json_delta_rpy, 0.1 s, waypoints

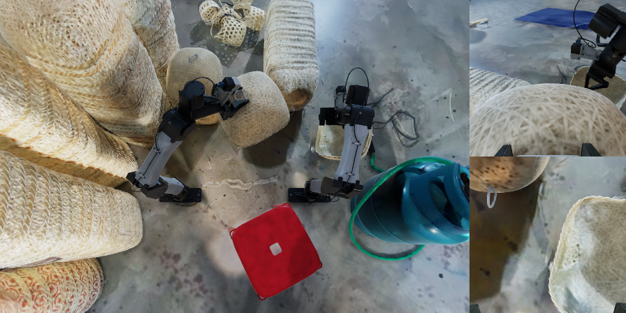R 270 -348 299, 44 2 -90, 0 -100 -2, 92. L 240 23 507, 43 -88 -19, -90 -43 -7, 49. Camera -218 49 1237, 32 0 -95, 0 -100 0

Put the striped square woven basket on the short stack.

{"right": {"position": {"x": 0.1, "y": 0.0, "z": 0.1}}, "left": {"position": {"x": 30.0, "y": 30.0, "z": 50.0}, "rotation": {"roll": -4.9, "pitch": -2.2, "yaw": 12.3}, "grip": 0.06}}
